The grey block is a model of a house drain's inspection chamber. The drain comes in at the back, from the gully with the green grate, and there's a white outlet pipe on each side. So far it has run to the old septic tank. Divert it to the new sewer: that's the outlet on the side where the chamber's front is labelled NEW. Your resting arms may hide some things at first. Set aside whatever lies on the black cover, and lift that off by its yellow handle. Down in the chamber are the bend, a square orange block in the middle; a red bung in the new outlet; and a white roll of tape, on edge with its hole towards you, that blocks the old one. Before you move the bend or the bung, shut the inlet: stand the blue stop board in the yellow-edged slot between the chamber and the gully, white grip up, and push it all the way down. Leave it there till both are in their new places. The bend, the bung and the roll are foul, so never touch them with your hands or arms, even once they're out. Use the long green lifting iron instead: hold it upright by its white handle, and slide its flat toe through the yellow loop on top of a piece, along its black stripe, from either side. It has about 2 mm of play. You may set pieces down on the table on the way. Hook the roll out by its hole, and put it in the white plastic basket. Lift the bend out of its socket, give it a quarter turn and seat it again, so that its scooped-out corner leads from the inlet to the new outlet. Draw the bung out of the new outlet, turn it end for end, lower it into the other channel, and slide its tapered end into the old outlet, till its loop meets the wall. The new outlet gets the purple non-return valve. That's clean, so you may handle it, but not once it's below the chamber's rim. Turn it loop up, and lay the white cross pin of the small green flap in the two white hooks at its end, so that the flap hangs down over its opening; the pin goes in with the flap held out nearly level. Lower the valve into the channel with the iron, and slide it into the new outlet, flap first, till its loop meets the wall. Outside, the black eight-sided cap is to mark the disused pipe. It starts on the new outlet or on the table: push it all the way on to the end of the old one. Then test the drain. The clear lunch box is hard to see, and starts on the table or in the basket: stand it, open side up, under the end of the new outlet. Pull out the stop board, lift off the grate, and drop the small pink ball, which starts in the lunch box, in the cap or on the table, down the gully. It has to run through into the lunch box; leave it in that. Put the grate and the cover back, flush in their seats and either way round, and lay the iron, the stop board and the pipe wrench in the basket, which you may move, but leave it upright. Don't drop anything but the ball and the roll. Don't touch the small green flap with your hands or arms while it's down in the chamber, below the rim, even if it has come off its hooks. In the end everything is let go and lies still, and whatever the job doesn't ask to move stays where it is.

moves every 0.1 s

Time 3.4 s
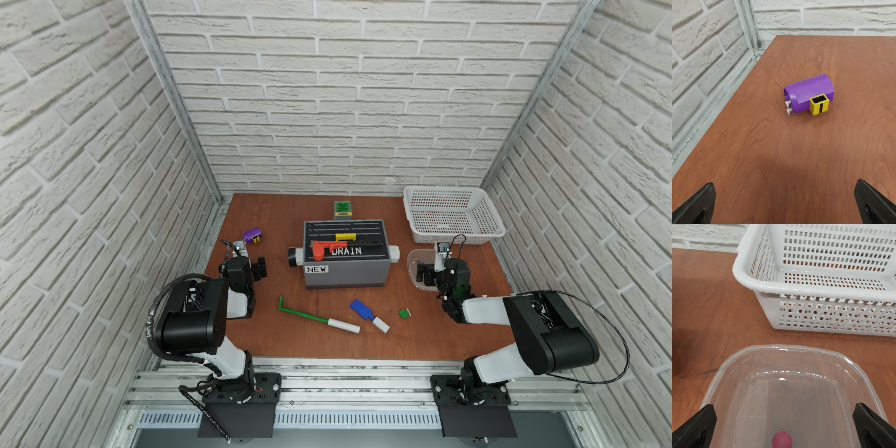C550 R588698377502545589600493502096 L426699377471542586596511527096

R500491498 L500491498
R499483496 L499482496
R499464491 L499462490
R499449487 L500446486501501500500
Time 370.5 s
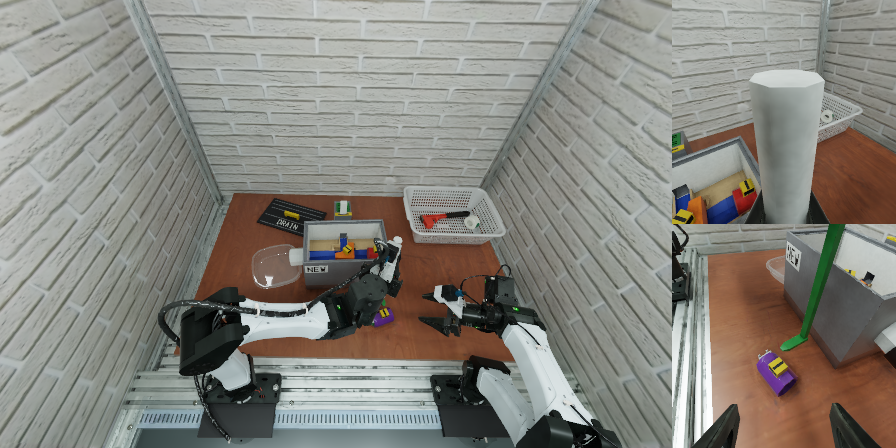C550 R563678325416540536536494593064 L542647347550506587587502450020

R510498490492520498500 L492498503500491498490
R508506496491514498500 L496500503500495499490
R506510500493509498500 L498500502
R506511503495506497500
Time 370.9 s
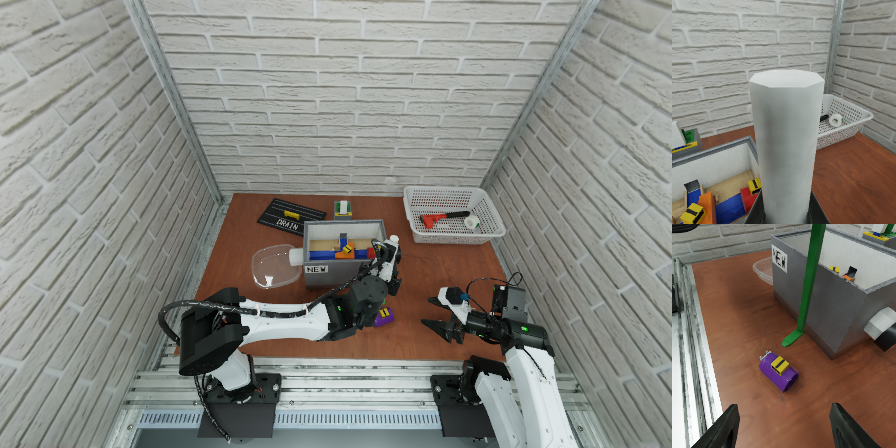C550 R564676323419541542546500589064 L540647348545505589589501455020

R505510503497505497500
R505509504498504496500
R505509504499504496500
R505507504501503496500
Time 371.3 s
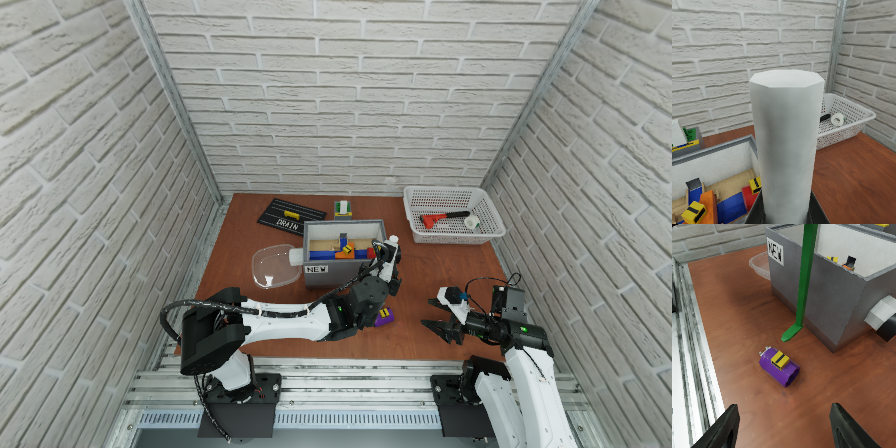C550 R565678323421544543549503587064 L540647348544506589590501455020

R503503504502502497500 L501498500
R502500503502500498500 L501498500
R501499503 L501498500
L501498500
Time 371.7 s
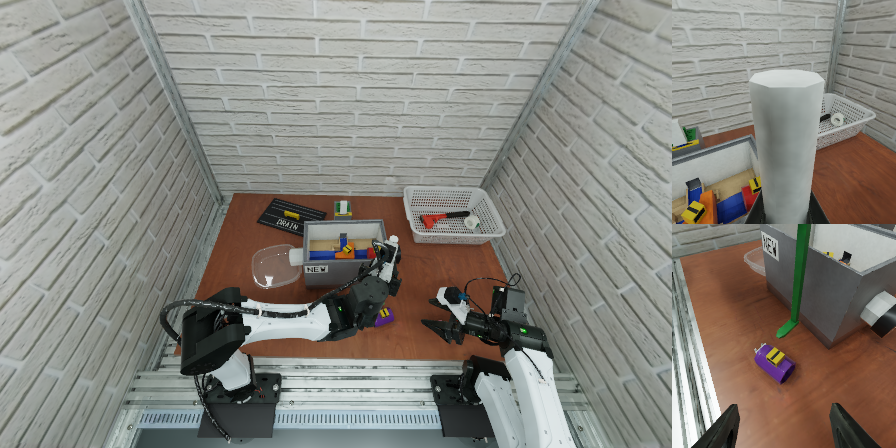C550 R566679323423545545550501586064 L540647348544506589590501455020

L501498500
L501498500
L501498500
L501498500
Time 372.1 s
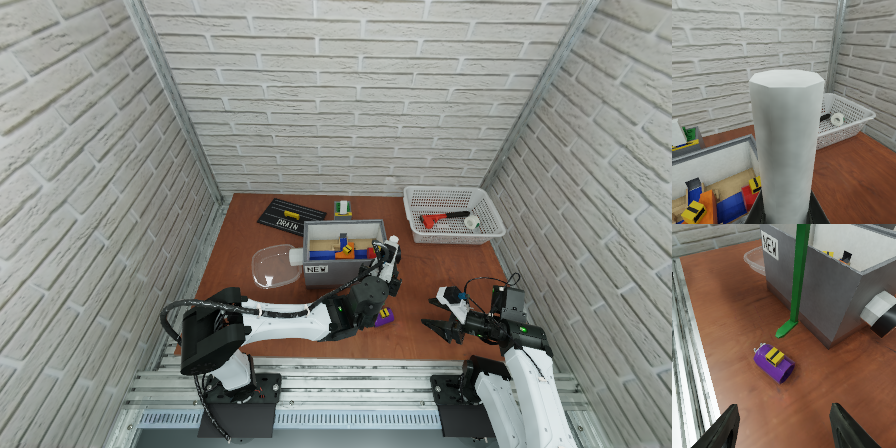C550 R566679324422545544550501587064 L540648348544506589589501455020

L501498500
L500498500
R499498500
R499498500
hold
L495505501501498498490
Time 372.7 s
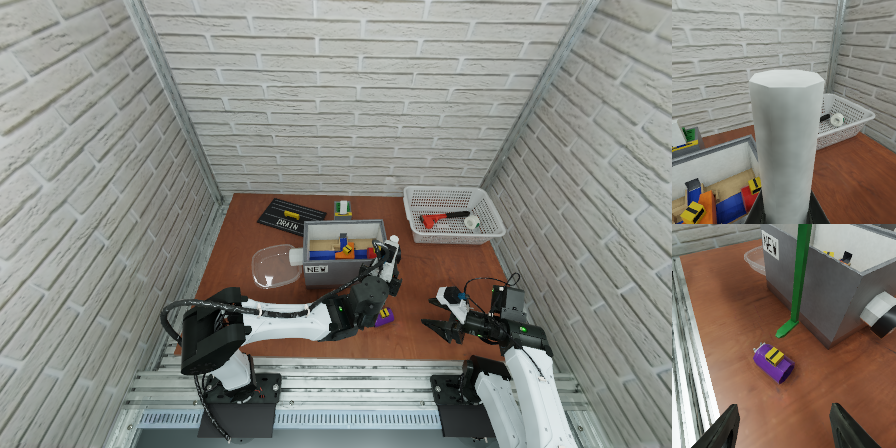C550 R566679324422545544550500587064 L541647348544505589590501455020

L490511501502495496490
L487519501503494496490
L486529501502493499490
L491528502501494501490
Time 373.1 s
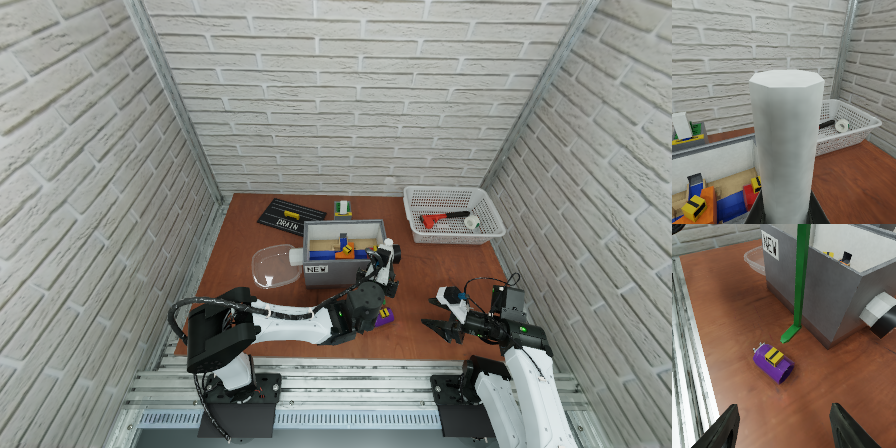C550 R566679324423545544550500587064 L538651349540501592592497460020

L496521504500496502490
L498518503500498503490
L499520502499499505490
L498518501499499505490
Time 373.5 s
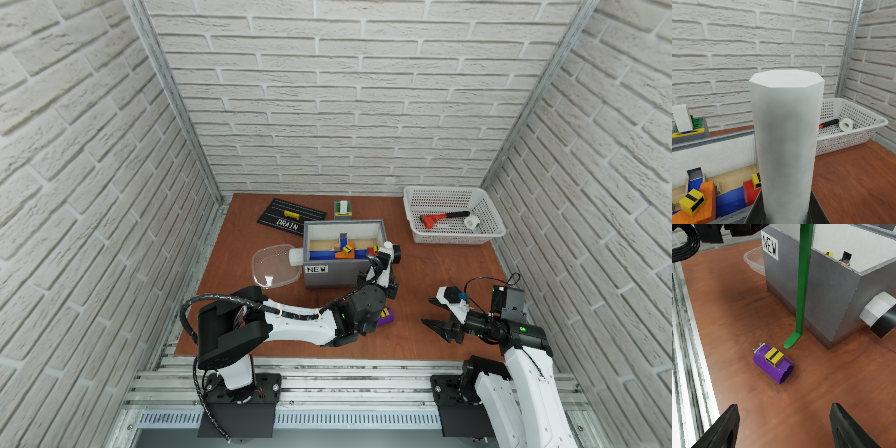C550 R566679324423545544550500587064 L539654349538501592592497462020

L497515501499499505490
L496512501500499504490
L496511500500499504490
L496511500500499504490
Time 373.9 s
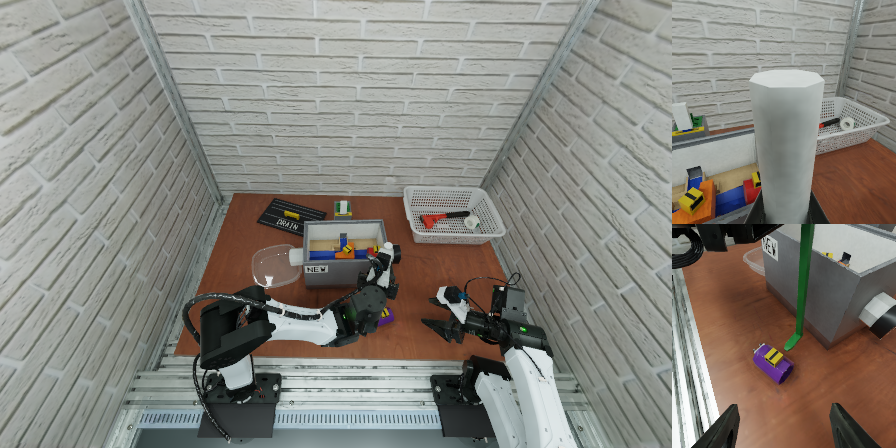C550 R566678324423545545550500587064 L539655350538501593593497462020

L496511500499500504490
L496511500499500504490
L497509500499500504490
L501505497500501503490
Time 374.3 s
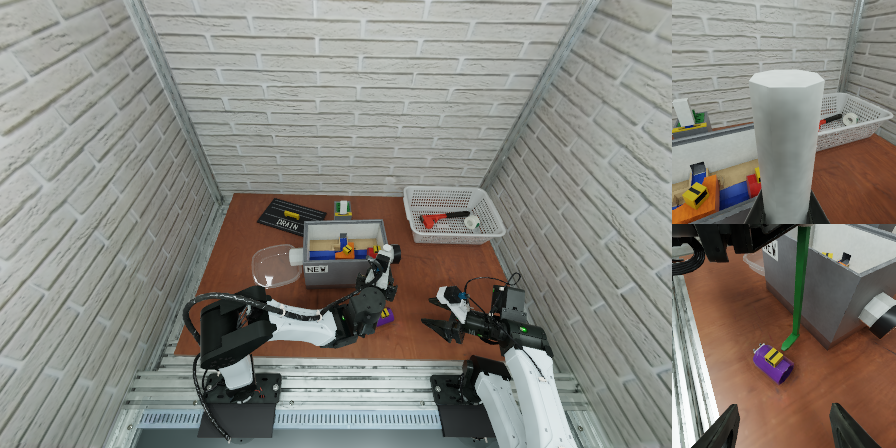C550 R566678324423545545550500587064 L538657349538502593593499462020

L503503494
L503503494
L503502495500502501490
L501502498
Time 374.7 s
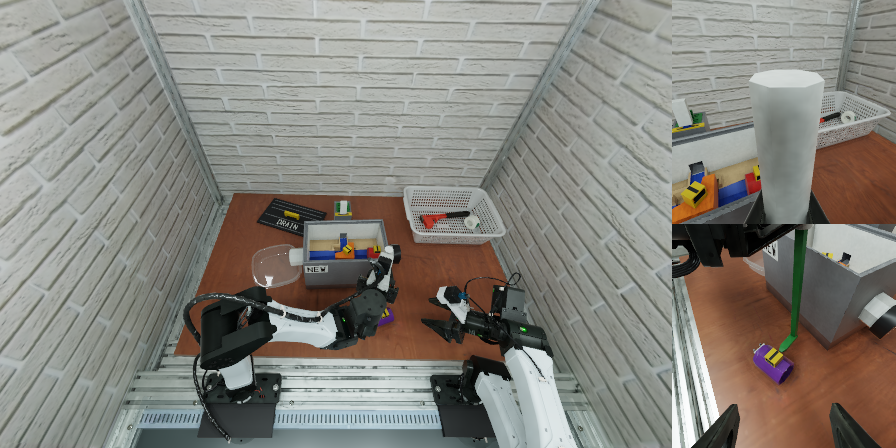C550 R566678324423545545550500587064 L539657348538503592592500462020

hold
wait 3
L501502498
L502504495499501501490
L503505493499502501490
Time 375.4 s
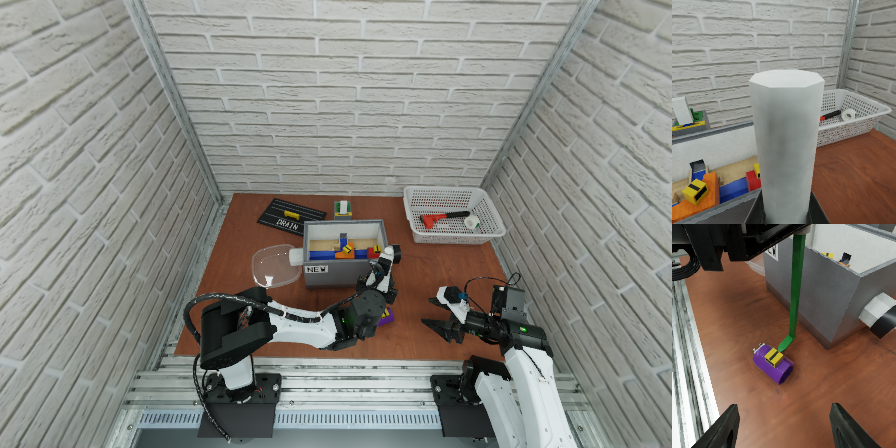C550 R566678324423545545550500587064 L539658348539503592592501461020

L504505491499503501490
L504502489499503500490
L505498488500503499490
L506497486500504499490
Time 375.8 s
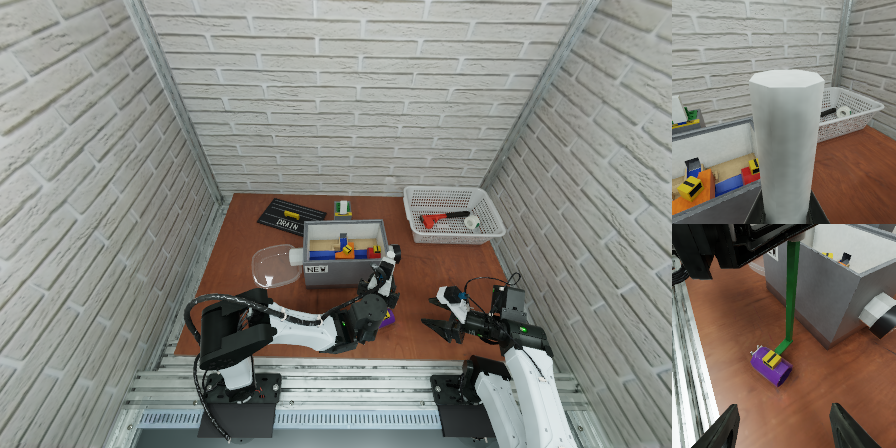C550 R566678324423545545550500587064 L540659345541503591591502459020

L506498486500504499490
L506498487500504499490
L506498487499504499490
L507498486499504499490
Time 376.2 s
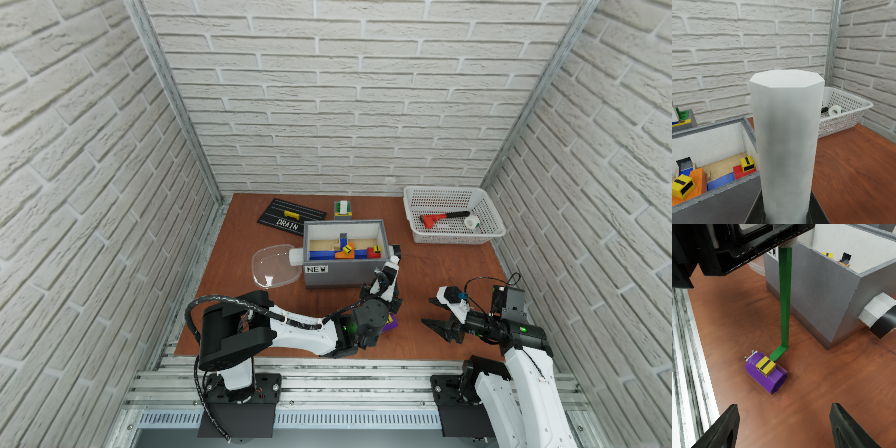C550 R566678324423545545550500587064 L542659342544503590590502456020

L507498486499504500490
L506498487499504500490
L505498488499504500490
L503498492
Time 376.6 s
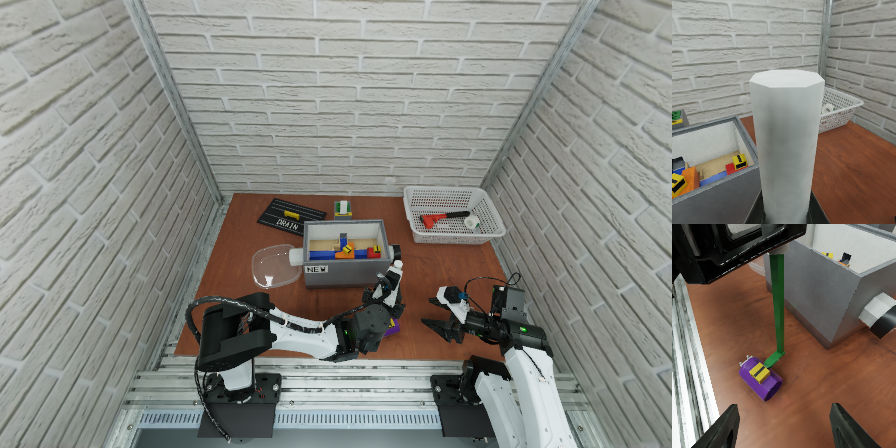C550 R566678324423545545550500587064 L544659338547503588588502453020

L502498494
L501498496
L501498496
L501498496
L501498496
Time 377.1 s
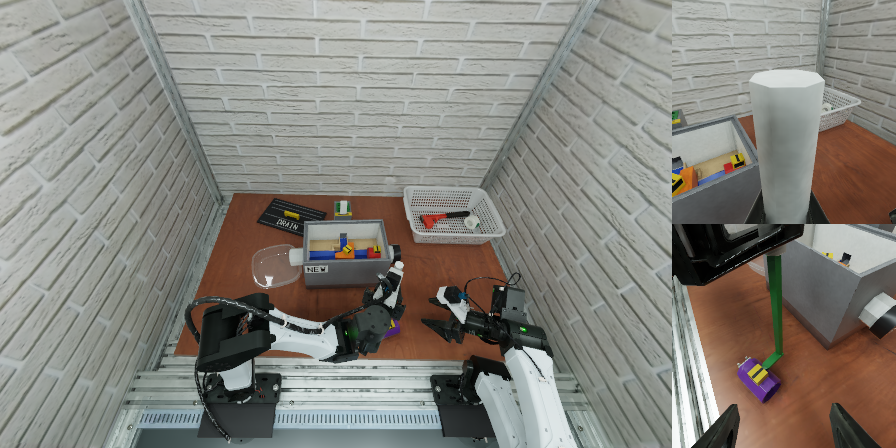C550 R566678324423545545550500587064 L544659338548503588588502452020

L501498497
L500498499
hold
hold
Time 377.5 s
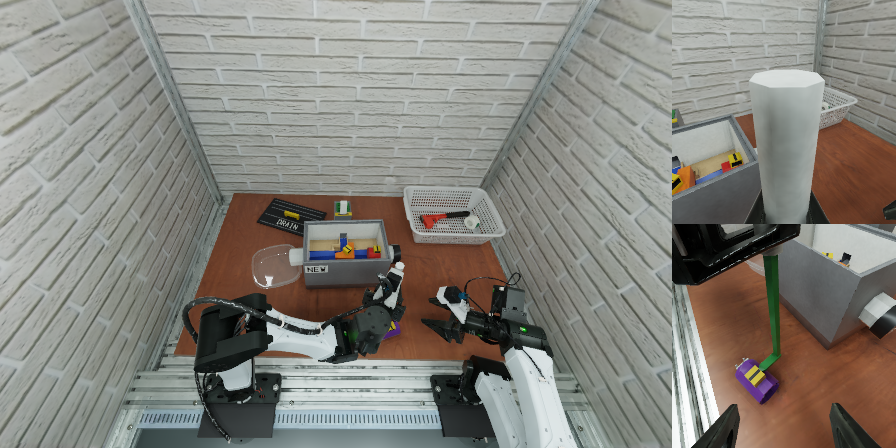C550 R566678324423545545550500587064 L544659337549504587587501451020

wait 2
L498497500501499499490
L497494500
L499487503500499499490
L500481506498500499490
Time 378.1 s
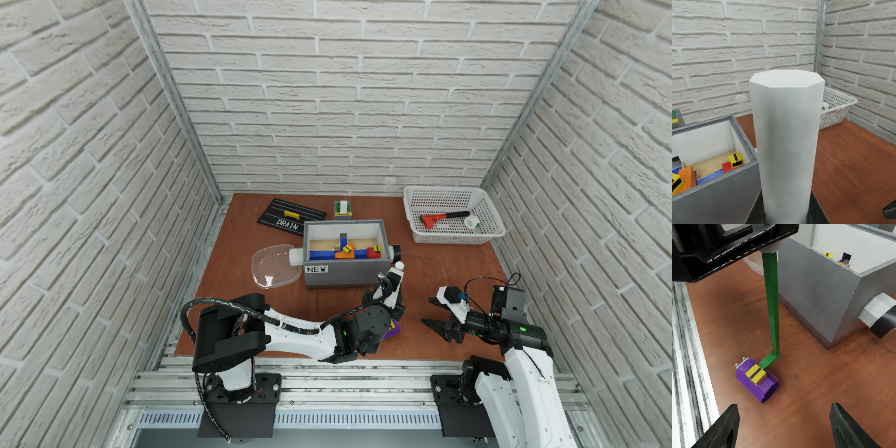C550 R566678324423545545550500587064 L544658337549505587587502451020

L500473509497499499490
L500465511497498498490
L499467510498498496490
L497475507498498496490
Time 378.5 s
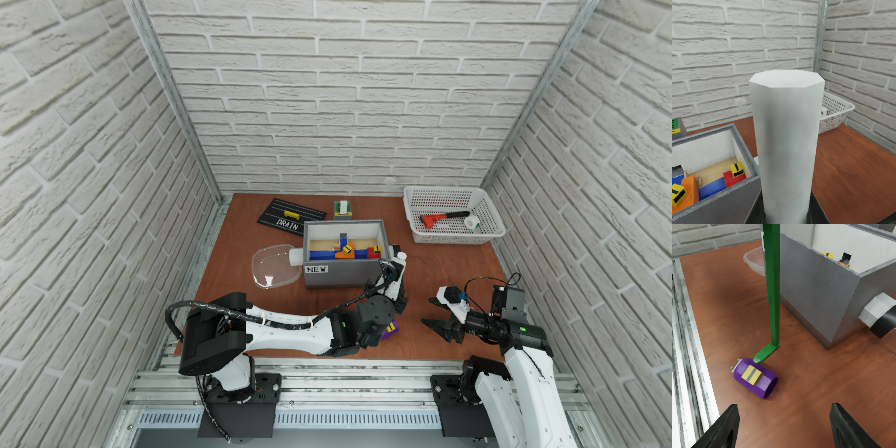C550 R566678324423545545550500587064 L544650338549506587587499451020

L498488505
L500493504
L501491505
L501489505501498497490
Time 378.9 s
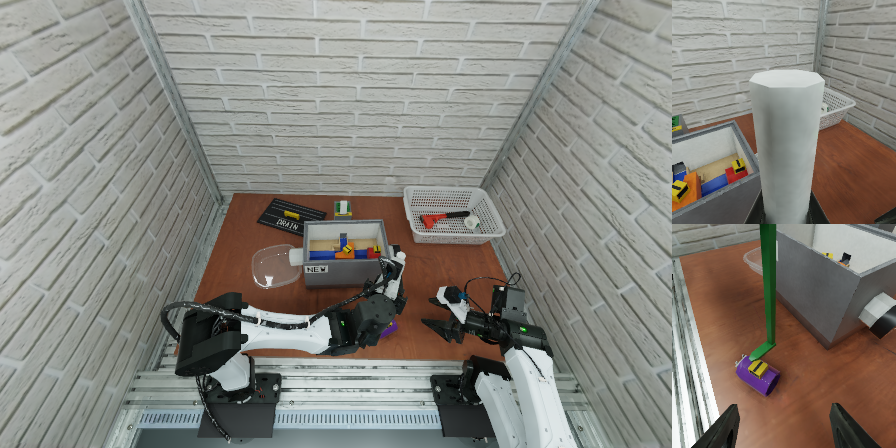C550 R566678324423545545550500587064 L544651338549509587587500451020

L501487505501498496490
L501487505501498496490
L501489505501499497490
L500494503
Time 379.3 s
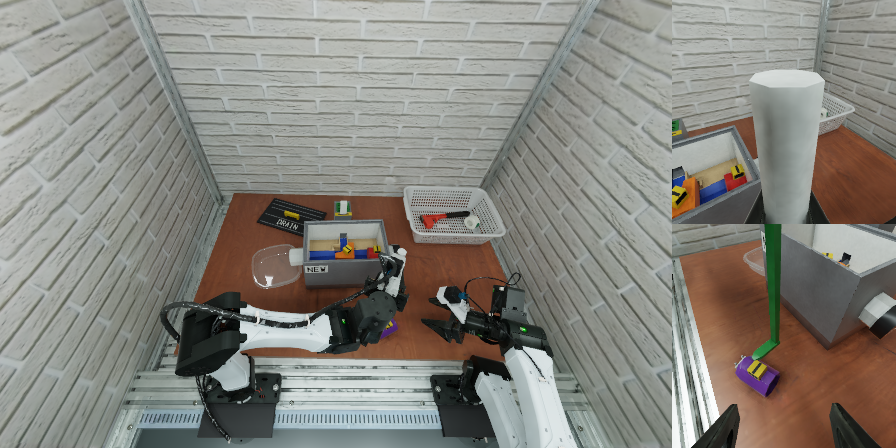C550 R566678324423545545550500587064 L544648339549507587587498451020

L500498502
hold
hold
R496495505504494500500 L494506503502497499490
R492491510507487499500 L488514505504494499490
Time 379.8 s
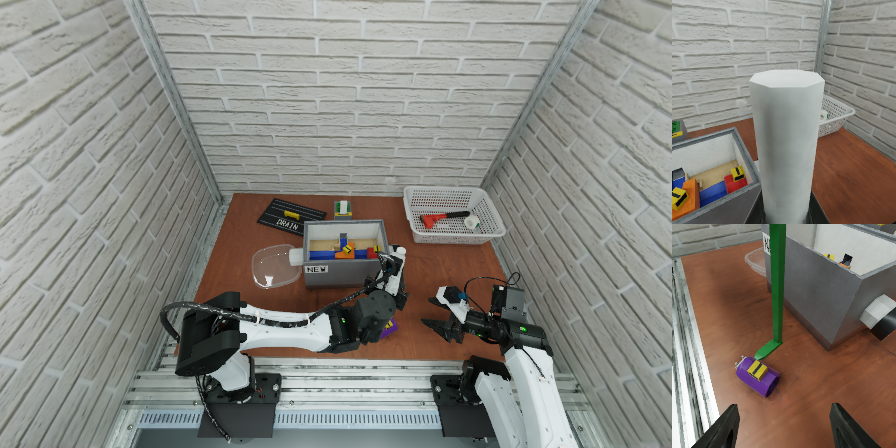C550 R565678324421544543547499588064 L544647339548505587588497452020

R489498514506480499500 L488515506504495501490
R488508516505477498500 L490517506503495504490
R487519513504476498500 L494513504502497504490
R486523511506475498500 L496512502502498504490
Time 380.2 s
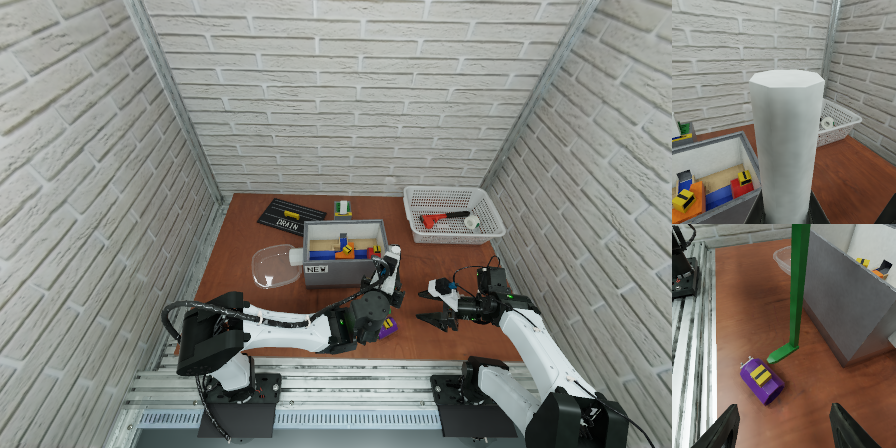C550 R561681328414546523526501597064 L542647341546502589589496455020

R486525509507476499500 L497514501501498505490
R487526507507477499500 L497516501500499505490
R487529503506479500510 L498518501500499506490
R487529500506479501510 L498516500500499505490
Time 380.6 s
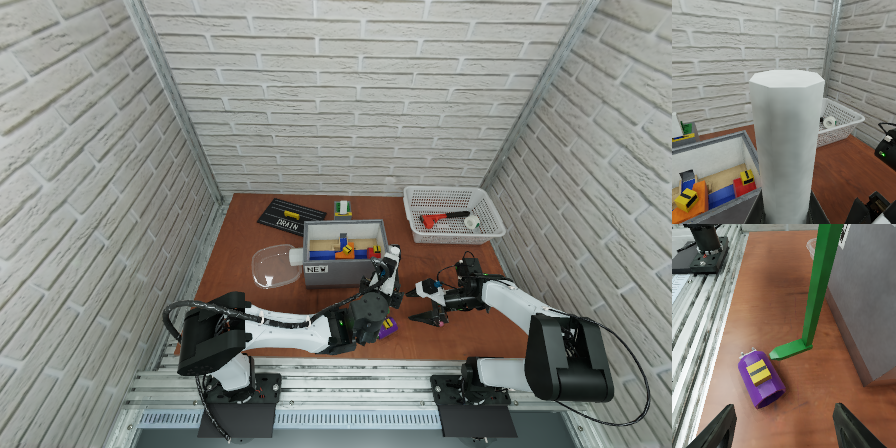C550 R556691331411546502503500600071 L541649341545502589589498455020

R489530494503481501506 L499511500500499503490
R490530489501483502500 L499503500
R493524487500487502500
R496518487499491502500 L500498499
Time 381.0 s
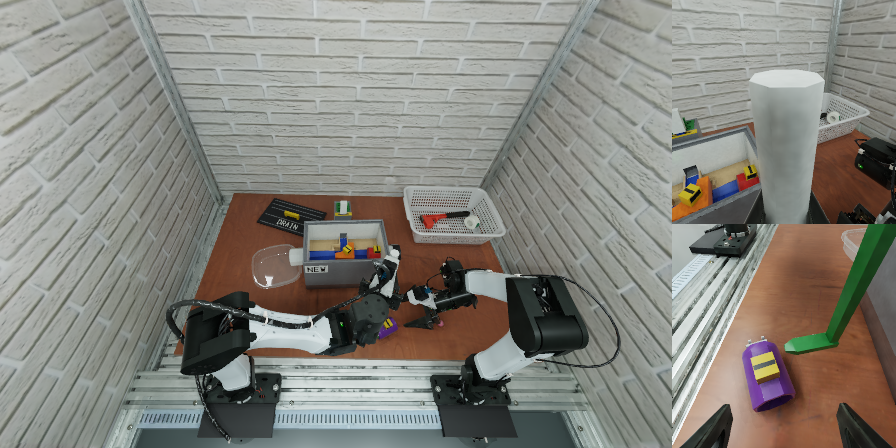C550 R553700330412546488486499599074 L541651341544503590590500456020

R498510490499495501500
R499504492498497501500
R500502492497498501500
R500502492496499501500
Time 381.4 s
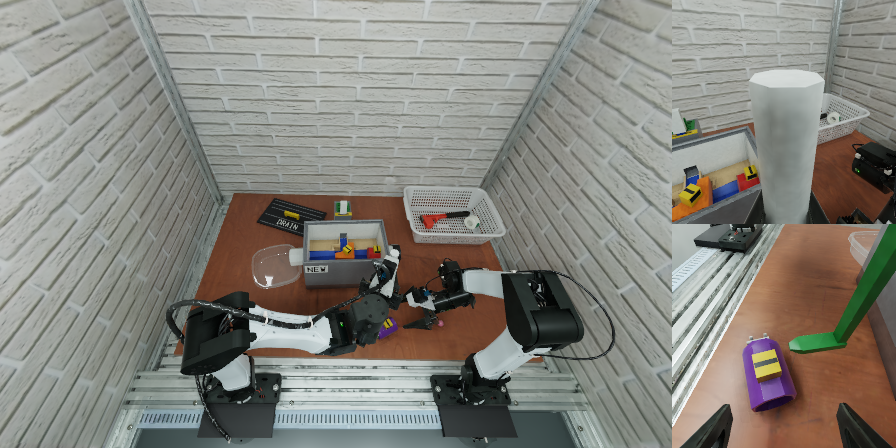C550 R553701330412546487483495598074 L541651341544503590590500456020

R500503491495500500500
R500503491494500500500
R500503491494500500500
R500503491495500500500
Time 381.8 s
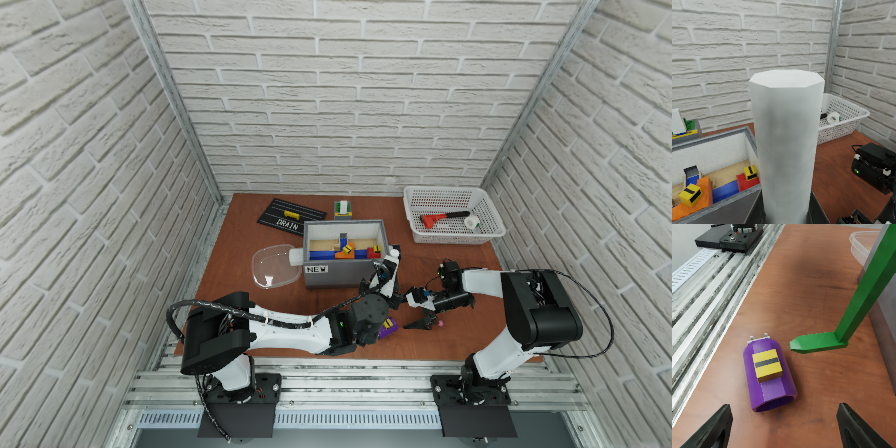C550 R553701329412545486483497598074 L541651341544503590590500456020

R500502492496500500500
R500501494497500500500
R500500496
R500500498
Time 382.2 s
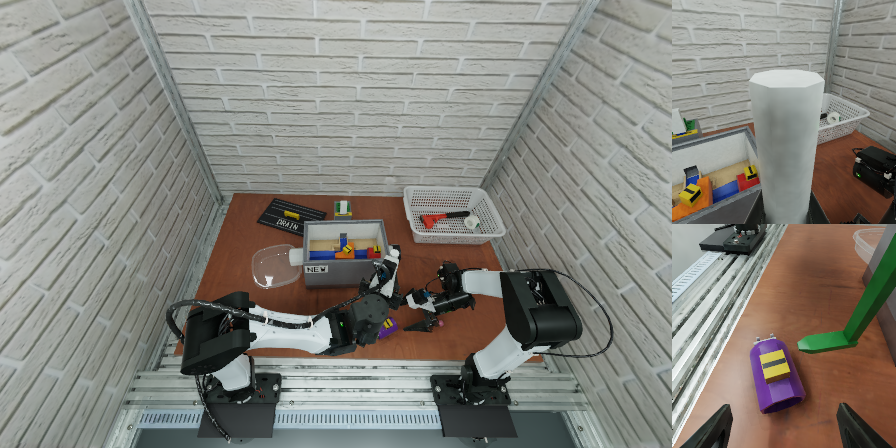C550 R553702328412545485483500598074 L541651341544503590590500456020

hold
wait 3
R498506498500498501500
R496512496500496502500
R493517496500494502500
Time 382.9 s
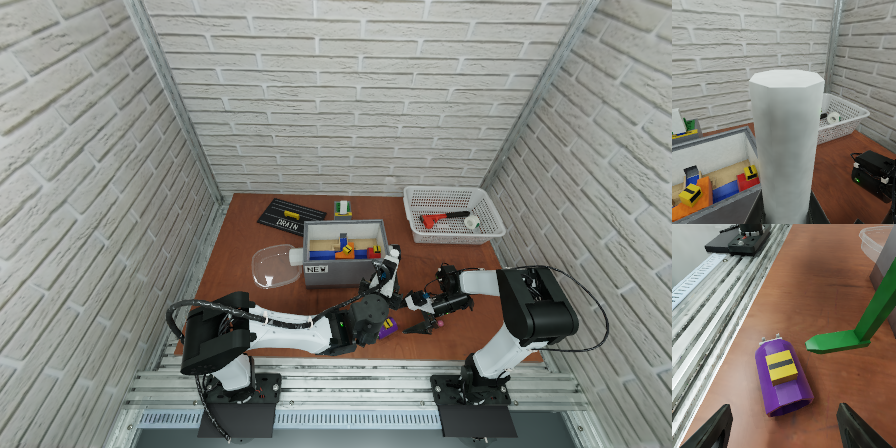C550 R552704326412544481480503598074 L541651341544503590590500456020

R492519499502493503500
R491517502504494503500
R491515504505494503500
R491511506506495503500
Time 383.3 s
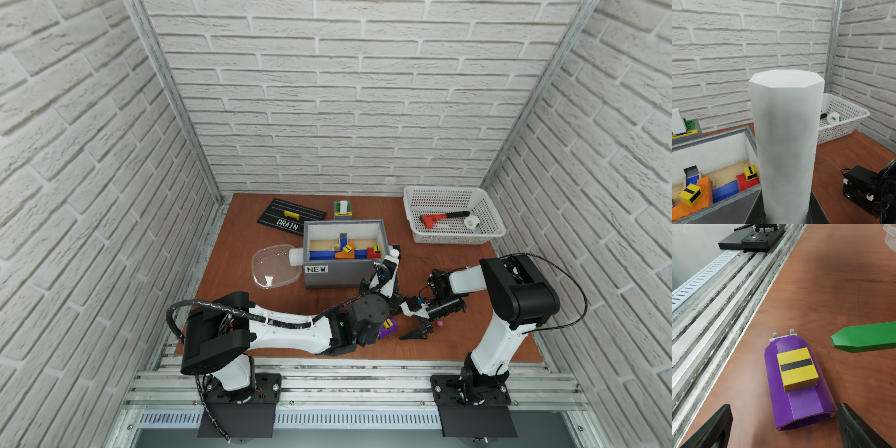C550 R549709323413541474474506596074 L541651341544503590590500456020

R492509506506495503500
R492508507506495503500
R491507508506495503500
R491506507505496503500
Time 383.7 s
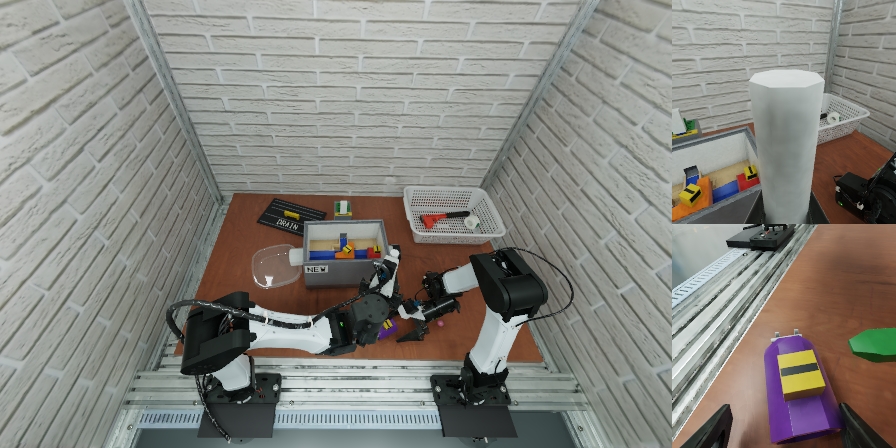C550 R547712322413539469468505595074 L541651341544503590590500456020

R492505507505497503500
R494504508505498503500
R496502509505499502500
R498501510505500502500
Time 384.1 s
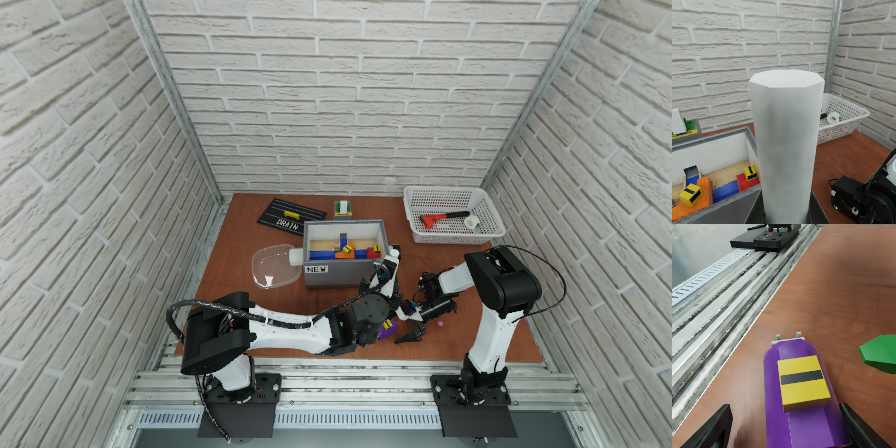C550 R546713322413538467466504594074 L541651341544503590590500456020

R498501509505500501500
R498501509504500501500
R499501509504500501500
R499500507503500501500
